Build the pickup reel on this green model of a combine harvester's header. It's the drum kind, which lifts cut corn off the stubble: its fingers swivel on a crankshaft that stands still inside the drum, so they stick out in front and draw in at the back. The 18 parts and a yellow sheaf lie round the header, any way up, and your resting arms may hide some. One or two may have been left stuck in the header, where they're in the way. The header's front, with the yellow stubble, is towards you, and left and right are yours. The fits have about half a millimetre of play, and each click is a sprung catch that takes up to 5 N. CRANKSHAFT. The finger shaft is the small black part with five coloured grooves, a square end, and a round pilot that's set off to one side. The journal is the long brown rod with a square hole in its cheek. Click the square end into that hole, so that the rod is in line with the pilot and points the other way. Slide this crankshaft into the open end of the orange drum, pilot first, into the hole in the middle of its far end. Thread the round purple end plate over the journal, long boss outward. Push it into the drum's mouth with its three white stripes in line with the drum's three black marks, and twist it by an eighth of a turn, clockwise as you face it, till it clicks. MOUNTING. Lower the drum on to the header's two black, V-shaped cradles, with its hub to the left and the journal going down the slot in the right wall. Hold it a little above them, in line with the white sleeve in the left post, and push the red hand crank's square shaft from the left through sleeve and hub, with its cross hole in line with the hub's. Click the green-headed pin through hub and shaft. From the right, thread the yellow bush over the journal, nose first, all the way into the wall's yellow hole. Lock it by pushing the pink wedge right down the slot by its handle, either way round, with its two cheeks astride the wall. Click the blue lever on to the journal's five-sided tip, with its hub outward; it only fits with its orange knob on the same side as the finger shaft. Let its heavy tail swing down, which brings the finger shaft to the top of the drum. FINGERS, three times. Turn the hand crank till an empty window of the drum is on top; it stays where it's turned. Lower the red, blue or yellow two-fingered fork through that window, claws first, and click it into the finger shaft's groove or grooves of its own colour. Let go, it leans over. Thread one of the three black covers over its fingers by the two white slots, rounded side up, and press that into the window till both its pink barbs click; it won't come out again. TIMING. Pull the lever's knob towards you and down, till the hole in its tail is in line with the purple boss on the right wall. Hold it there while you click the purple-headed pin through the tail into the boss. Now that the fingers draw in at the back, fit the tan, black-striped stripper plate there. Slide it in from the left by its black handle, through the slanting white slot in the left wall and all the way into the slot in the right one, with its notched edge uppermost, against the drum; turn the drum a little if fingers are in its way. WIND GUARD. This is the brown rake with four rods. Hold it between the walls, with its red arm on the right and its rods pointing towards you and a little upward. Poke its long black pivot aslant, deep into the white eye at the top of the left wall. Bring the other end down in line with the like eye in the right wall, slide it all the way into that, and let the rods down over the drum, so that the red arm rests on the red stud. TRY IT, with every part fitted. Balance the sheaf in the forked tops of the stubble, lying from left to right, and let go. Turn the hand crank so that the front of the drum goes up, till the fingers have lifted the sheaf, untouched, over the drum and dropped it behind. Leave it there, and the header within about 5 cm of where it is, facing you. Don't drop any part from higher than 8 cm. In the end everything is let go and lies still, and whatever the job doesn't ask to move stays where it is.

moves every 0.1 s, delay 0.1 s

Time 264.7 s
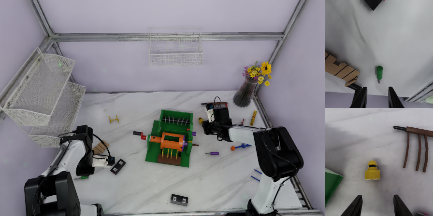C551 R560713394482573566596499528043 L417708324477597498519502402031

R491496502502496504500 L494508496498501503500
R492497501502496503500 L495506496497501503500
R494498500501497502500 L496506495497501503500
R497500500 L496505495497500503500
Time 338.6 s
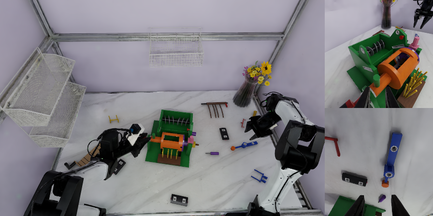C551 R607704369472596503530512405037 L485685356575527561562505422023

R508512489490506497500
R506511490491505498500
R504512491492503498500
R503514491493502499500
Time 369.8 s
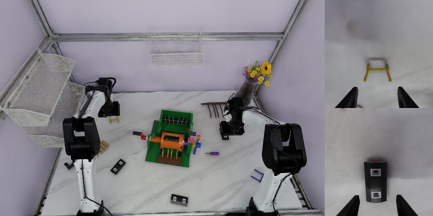C551 R585716380499598522600500504051 L433704400495597525599502511059

R498509507 L500524506
R498509505 L500523505
R498510504 L500523504
R498508503 L500522502
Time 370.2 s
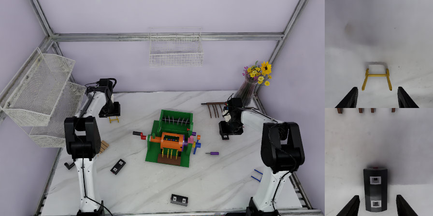C551 R585718382499597524600501504051 L433706402495596526599502511059

R498509502 L499524501
R498510501 L500525500
R498508500 L500524500
R498506499 L500523498497500499500
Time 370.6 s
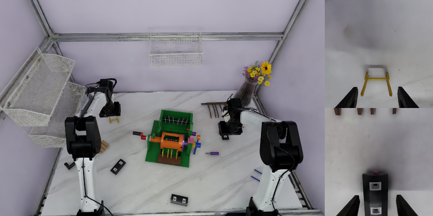C551 R585720383499597524600501504051 L433707403495596527599502511059

R498504498 L500521497497500499500
R498504497 L500520497497500499500
R498504497 L500519497497500499500
R498504497 L499518497
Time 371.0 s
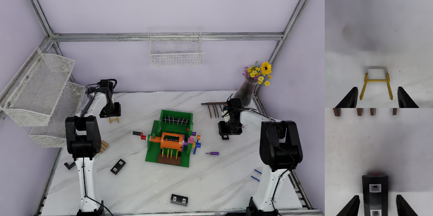C551 R585720384499597524600501504051 L433709403495596527599502511059

R498504497 L499517497
R498504497 L499512498
R499502498 L500505500
hold
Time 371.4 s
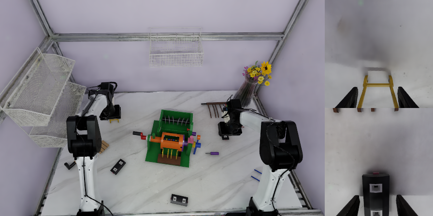C551 R584721383498597524600501504051 L432713402495597524599502512059

L501498501
L501498500
hold
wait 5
R500500500500500500460 L500499500500500500460
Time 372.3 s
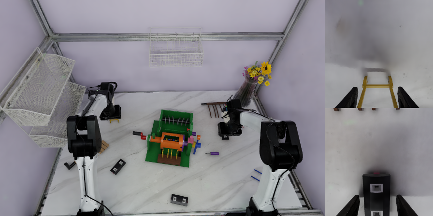C551 R584721383498597524600501504051 L433713402496597524599502512059

R500500500500500500460 L500499500500500500460
R500500500500500500465 L500498500500500500460
R500499500500500500465 L500499500500500500460
R500499500500500500465 L500499500500500500460
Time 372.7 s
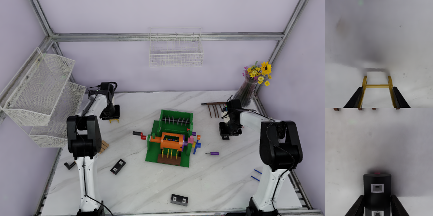C551 R584721383498597524600501504035 L433713402496597524599501512043

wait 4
R500492500 L500492499
R500485499 L500484499
R498474498501498500490 L505473498
R495462497503496501490 L510464498
R491458497506491501490 L522463494501501500490
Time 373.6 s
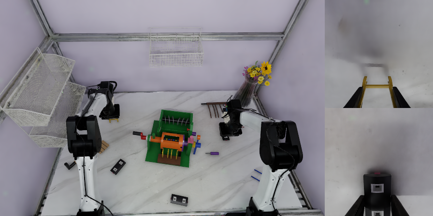C551 R584720380497598521600501505035 L433710402496597523599502512043

R487458499509488502490 L533463490501502500490
R486464499510485502490 L541463488502503500490
R485472495509485501490 L542460487503502500490
R486478491509484501490 L538459487504501500490
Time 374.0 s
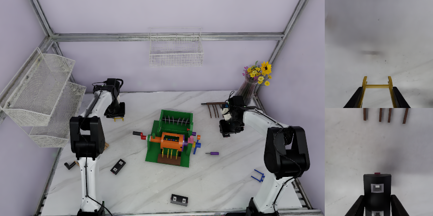C551 R580710380493596528598502518035 L445704399498598521600501507043

R485479493510484501490 L535460486504500501490
R489480498509488501490 L523467490504499501490
R489479501510488501490 L523467489504499501490
R488478500511487501490 L524467486504499501490
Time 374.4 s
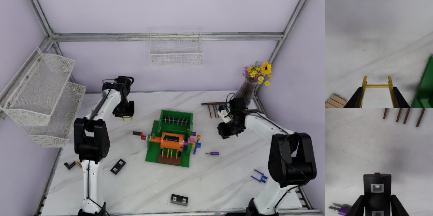C551 R577707377488594531595502531035 L456698395499598522600500504043

R486478496512485501490 L529464483504499502490
R489479498510488501490 L524466487504500501490
R488478500511488501490 L524466485504500501490
R488479499511488501490 L522467483504499501490
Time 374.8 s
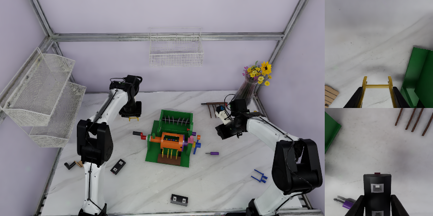C551 R574703375484592536591499542035 L466692390500598522600500501043

R486479496512486501490 L525465478504499501490
R489480498511489501490 L519468483504499501490
R489480499512488501490 L521468480504500501490
R488480498512487501490 L520468478504500501490
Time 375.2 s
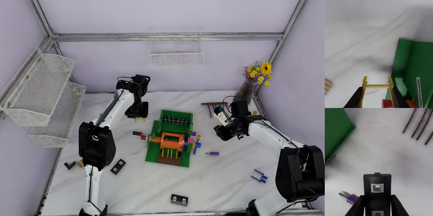C551 R571700372480589540585496552035 L475687385500598522600500499043

R486479495512486501490 L523467474504500501490
R488480498511489501490 L518470479504500501490
R488480498512488501490 L518470477504500501490
R488481496512487501490 L517470476504499501490
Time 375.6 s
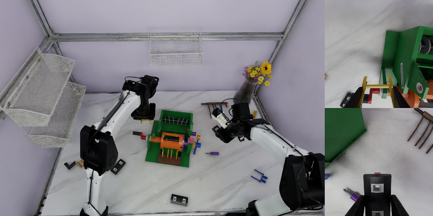C551 R568697370475587543579492561035 L483682378501597522600500496043

R487480493513486501490 L520468472504499501490
R489481497512489501490 L515470478504499501490
R488480497512489501490 L516470476505500500490
R488481497513488500490 L515472474505500500490
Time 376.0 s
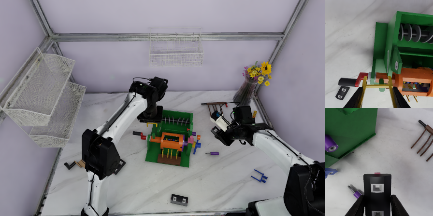C551 R566695367471584546572488568035 L490678371501597523600500493043

R487481493514486500490 L518472469504500501490
R489482496512489501490 L513477474504500501490
R488481496513488501490 L518485477504501501490
R487481495514487501490 L522491481504501500490
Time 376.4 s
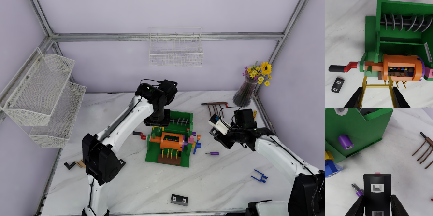C551 R564692364466580549564481574035 L498673363502597524599500490043

R487482492514486500490 L525494482504501500490
R485479490516484500490 L529505489504502500490
R485478490517483500490 L527514498505502500490
R486480492516485500490 L520517506504500500490
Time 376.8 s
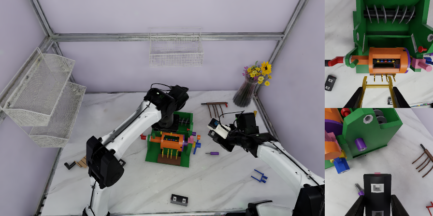C551 R561690360461576552554473580035 L507672357505597525599499485043

R487482493515486500490 L514524509503499501490
R488483494514488500490 L511525510503499501490
R490484494513489500490 L509525508503499502490
R491485496512491500490 L507521507503499501490
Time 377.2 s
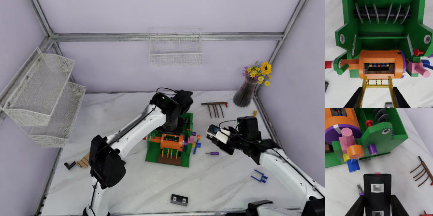C551 R558688356455571554542463583035 L511679358505597526599499484043

R492485498510492501490 L506518507503499501490
R492487499509493501490 L504516506503499501490
R493488499508494502490 L503513506503499501490
R494489500507496502490 L502512505503499501490
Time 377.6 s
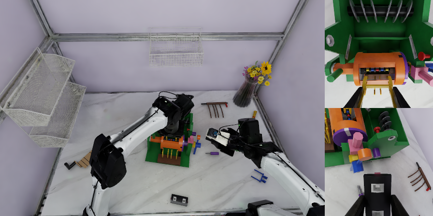C551 R556686355452568555536458583035 L512684358505596526599499484043

R495489501506497502490 L501512504503499501490
R496488502505498502490 L501512504503499501490
R497489502505499502490 L501507504503499501490
R497489502505499502490 L501501504504499501490
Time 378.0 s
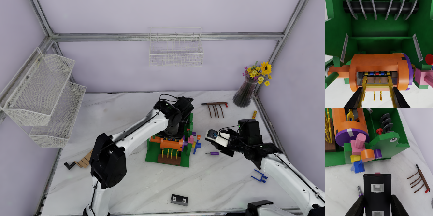C551 R556686354451568555535457583035 L512687358505597525599499484043

R497490502504499502490 L501499504504499501490
R498494501503499502490 L500500503503499501490
R499498501 L500500503503499501490
L500500502
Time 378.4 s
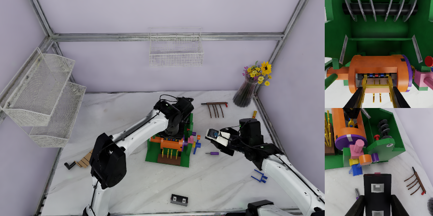C551 R555684355450565557535454582035 L512687359505596527599499484043

hold
hold
L499499501
L499498501
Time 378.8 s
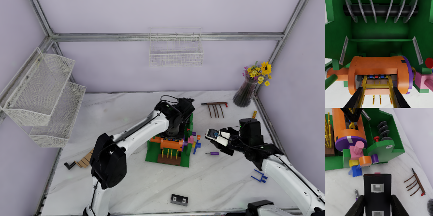C551 R555683355449564557534454582035 L512688359504596528599500485043

L499498500
L499498500
L500498500
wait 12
L499500499
L498502498501499499490
L498504499
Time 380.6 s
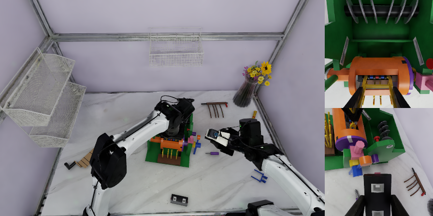C551 R555684355449564557534454582035 L512688359504596529599501485043

L498506500
L501506502
L501507502
L501505502
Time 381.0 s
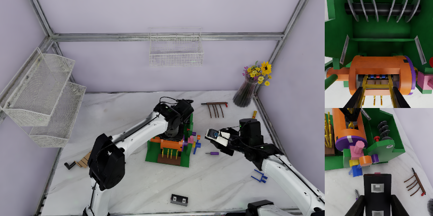C551 R555684355449564557534454582035 L512689359504596529599500485043

L501505502
L501504502
L500504502
L500504501
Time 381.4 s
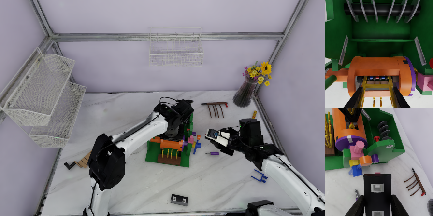C551 R555684355449564557534454582035 L512689359505595530599500485043

L500504501
L500504501
L500504501
L500504500
L499503500
L499503500
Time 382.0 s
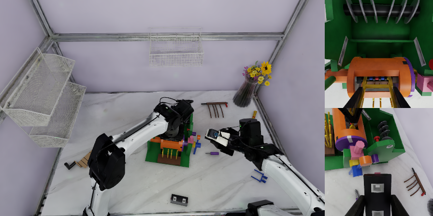C551 R555684355449564557534454582035 L512689359505595530599500486043

L499502500
L500502500
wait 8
L499502502
L498502503498499500490
L499504501
L500506498498501501490
L500507498
L500509498
L500511498
L500512498
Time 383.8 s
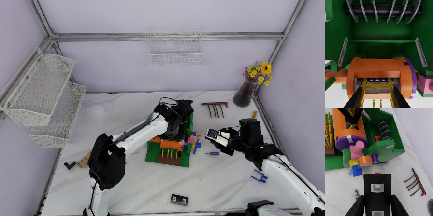C551 R555684355449564557534454582035 L512690359505595530599500486043

L500510498
L499509497
L499508497497501502490
L498508496497501502490
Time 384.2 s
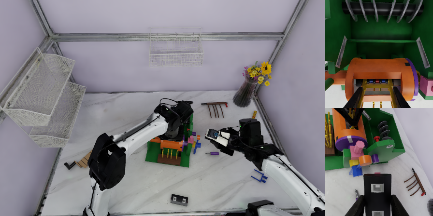C551 R555684355449564557534454582035 L512691359505595530599500486043

L498507496497501502490
L498506496497501502490
L498506496497501502490
L498506496497501502490
L499506496497501502490
L498507496497501502490
L498506497497501502490
L499506497497500501490
L500506498
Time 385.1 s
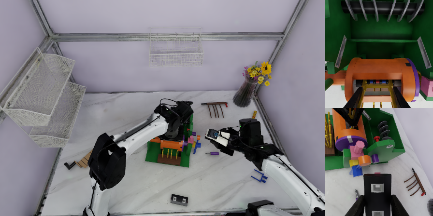C551 R555684355449564557534454582035 L512692359504595530599500486043

L500505498
L500505498
L500505497
L499505498
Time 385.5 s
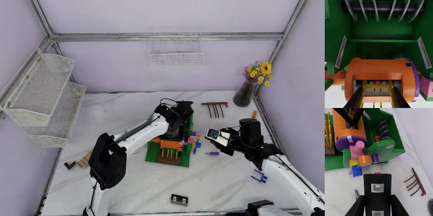C551 R555684355449564557534454582035 L512692360504595529599500486043

L497507497498500501490
L496509496497500502490
L494512495497500503490
L492514494497500504490
L491516493496500504490
L489518492495500505490
L489518492495500505490
L489518491495500505490
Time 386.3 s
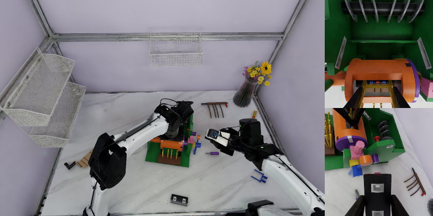C551 R555684355449564557534454582035 L512692360504595530599500486043

L489518491495500505490
L490518491495500505490
L489518491495500505490
L489518491495500505490
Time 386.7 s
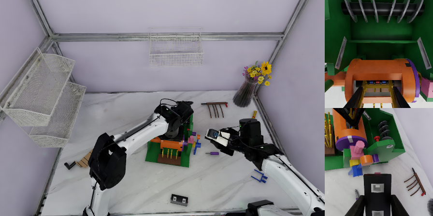C551 R555684355449564557534454582035 L512692360504595530599500485043

L489518491495500505490
L489518491494500505490
L489518491494500505490
L493508495498500503490
L496499499501500501490
L499490503504500499490
L502481506507500497490
L501483504509500497490
L500486502511500497490
L498491499515499497490
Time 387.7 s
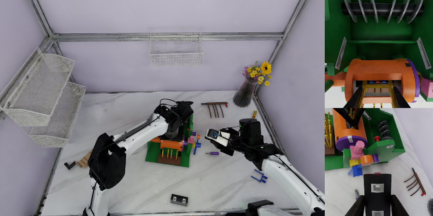C551 R555684355449564557534454582035 L512692360505595531599500485043

L496495497519499497490
L497497497521499497490
L498500498521498497490
L498500499518498497490
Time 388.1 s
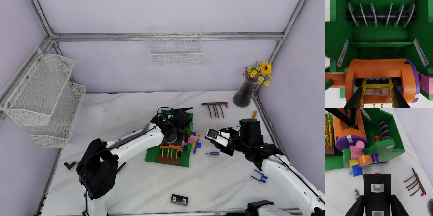C551 R555684355449564557534454582035 L511692358508587549599501484043

L498499499515498497490
L498499500510498498514
L498499500506499498512
L497499499502499499511
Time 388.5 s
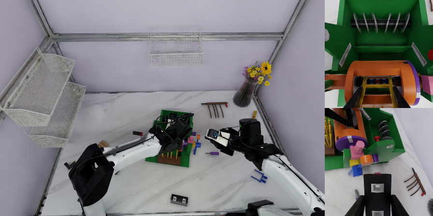C551 R555684355449564557534454582035 L511693357508581558599502484049

L499493502503499498500
L500491502503499498500
L500492502503499498500
L499489500503499498500
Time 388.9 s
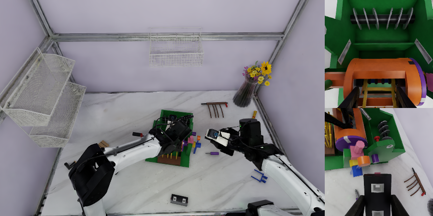C551 R555684355449564557534454582035 L511694357507581558599502484054

L499486498503499498500
L498480493503499498500
L497475489503499498500
L496469484503499498500
L496464483503499497500
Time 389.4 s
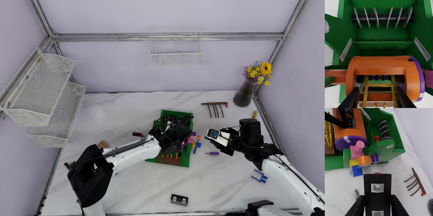C551 R555684355449564557534454582035 L510693355507582557599503484054

L497469489503498497500
L498475496504498497500
L500479501504498497500
L502479503505498496500
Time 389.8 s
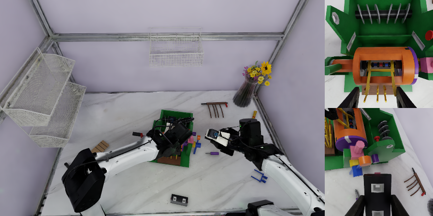C551 R555684355449564557534454582035 L509690351506582556599504484054

L502479503505499496500
L503478504505499496500
L503480504505499496500
L503484503504499497500
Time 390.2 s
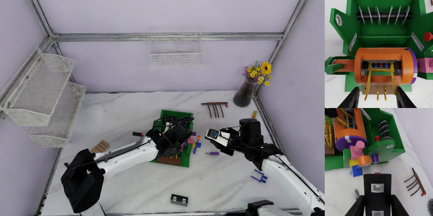C551 R555684355449564557534454582035 L509687351506581558599503485054

L502492501502500498500
L502499500
hold
hold
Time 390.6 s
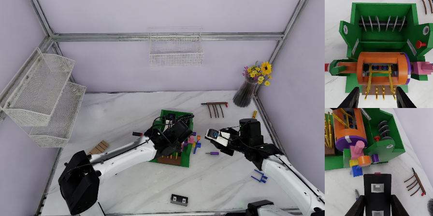C551 R555684355449564557534454582035 L509684351508579560599501486054

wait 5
L499494498498499498483
L497486496496497496483
L493473491493494493491
L489463487491492491500
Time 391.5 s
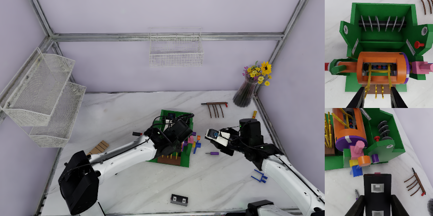C551 R555684355449564557534454582035 L510682351508580559599500486038

L487468485491493492500
L480470482489491493500
L475474479486490493500
L475477479485490494500
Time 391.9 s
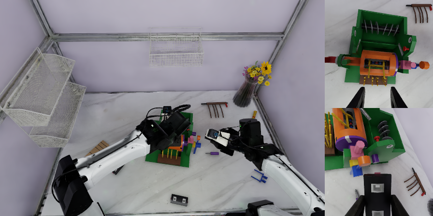C551 R555684355449564557534454582035 L508669348513583555599488495038

L472479479484488492500
L470483479482486491500
L469494484480484490500
L471501488479484489500
